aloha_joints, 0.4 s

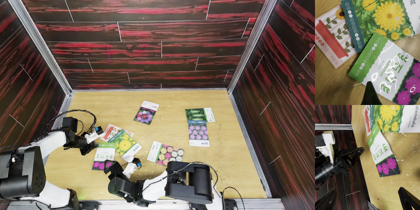R joints 82 114 51 36 37 107, 160 157 90, 69 63 -35, -26 -24 -94, 95. L joints 7 89 46 -34 27 62, 290 264 52, 24 -42 -87, -85 -52 2, 0. Camera -115 -64 883, 63 0 -77, -1 -100 -1
[0.117, 1.548, 0.796, -0.597, 0.471, 1.090, 0.00, 1.438, 1.989, 0.891, 0.634, 0.650, 1.868, 1.00]

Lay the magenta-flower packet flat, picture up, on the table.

[0.114, 1.549, 0.797, -0.607, 0.477, 1.094, 0.00, 1.442, 1.997, 0.894, 0.629, 0.665, 1.870, 1.00]
